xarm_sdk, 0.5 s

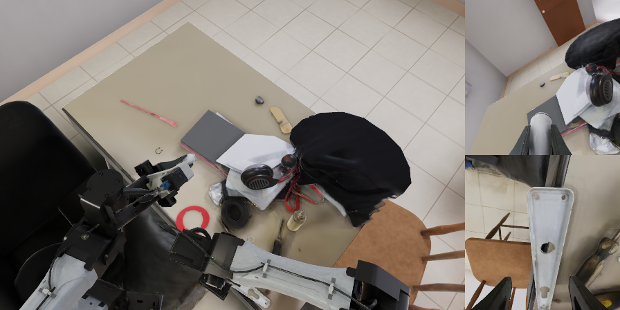R 98 56 56, -1 -1 -100, 88 -48 -1, 57. L 295 158 247, 76 -62 -21, -62 -59 -51, 20. Camera 25 44 847, 44 2 -90, 8 -100 2
right.set_servo_cartesian([98.0, 55.9, 56.3, -179.5, 0.7, 61.3])
right.set_gripper_position(530)
left.set_servo_cartesian([294.7, 158.0, 247.0, -112.0, -56.5, -110.7])
left.set_gripper_position(184)

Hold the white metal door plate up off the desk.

right.set_servo_cartesian([102.6, 58.3, 53.9, -179.9, 0.7, 60.4])
right.set_gripper_position(534)
left.set_servo_cartesian([296.6, 160.3, 240.3, -113.1, -56.3, -109.1])
left.set_gripper_position(0)
